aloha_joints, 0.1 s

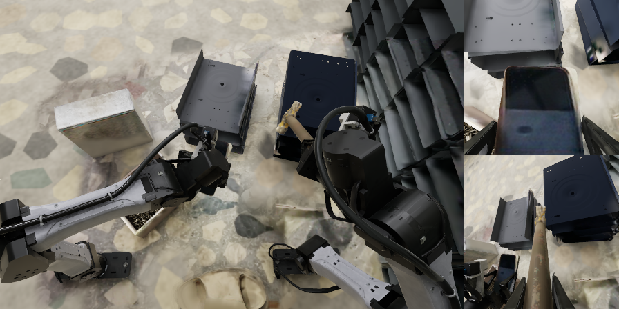R joints 32 55 93 -80 21 47, 201 -250 390, 78 8 -62, -22 -90 -39, 24. L joints -64 95 79 -40 -28 -37, 254 -31 195, 64 -23 -74, -33 -95 2, 89. Camera -27 -81 875, 40 -2 -91, -2 -100 1
[-1.121, 1.660, 1.373, -0.706, -0.483, -0.640, 0.97, 0.566, 0.967, 1.625, -1.391, 0.365, 0.826, 0.27]

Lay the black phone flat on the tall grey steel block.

[-1.056, 1.573, 1.331, -0.724, -0.380, -0.505, 0.52, 0.579, 0.967, 1.608, -1.382, 0.349, 0.850, 0.00]
